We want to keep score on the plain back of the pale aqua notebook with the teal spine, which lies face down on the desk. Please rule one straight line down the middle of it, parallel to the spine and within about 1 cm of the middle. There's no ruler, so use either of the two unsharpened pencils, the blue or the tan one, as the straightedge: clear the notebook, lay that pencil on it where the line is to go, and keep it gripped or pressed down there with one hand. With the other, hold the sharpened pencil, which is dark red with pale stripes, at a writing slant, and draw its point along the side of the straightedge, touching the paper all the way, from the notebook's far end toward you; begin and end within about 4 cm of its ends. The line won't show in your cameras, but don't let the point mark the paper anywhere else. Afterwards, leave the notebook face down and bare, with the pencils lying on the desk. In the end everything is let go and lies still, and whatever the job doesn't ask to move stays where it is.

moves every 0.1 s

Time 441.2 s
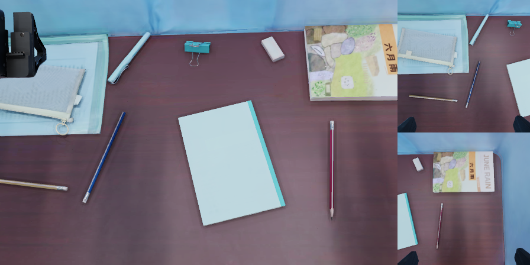C565 R570597317499587549600502498095 L436598321502589546600499497095

R494514499496501500460 L503513502496502501460
R488528498491501500460 L506525504492504501460
R484540497487502500460 L508536505488505502460
R488528499491502500474 L505527506491504502474
R489528500492504500482 L504527507491504503483
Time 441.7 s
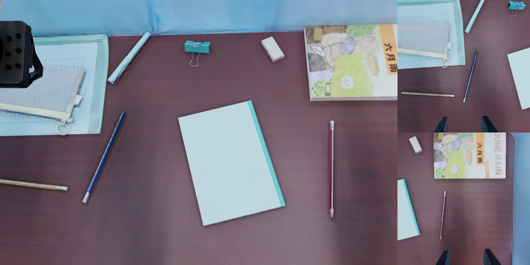C565 R565608315498593537600503498033 L439607321504594535600498492032

R489531501491505499495 L505528508492504503500
R484540500488504500500 L508535508489506503500
R489530501491504500500 L505528506491504503500
R489531501491504499500 L504528506491504503500
R487532501491504499500 L505529506491505503500
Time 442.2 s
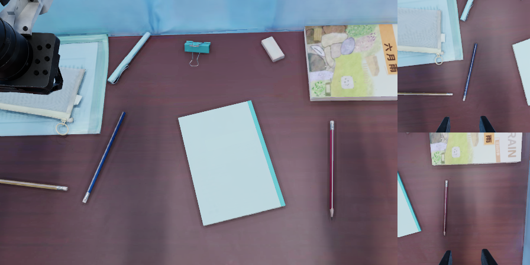C565 R560620315498597524600503495030 L442619323503597523599500487030

R483540499488503499500 L507536506489506503500
R488532500491504500500 L505529505491505503500
R489532500491504499500 L505529505491505503500
R487532499491504499500 L505529505490505503500
R483540497488503499500 L507536505488506503500
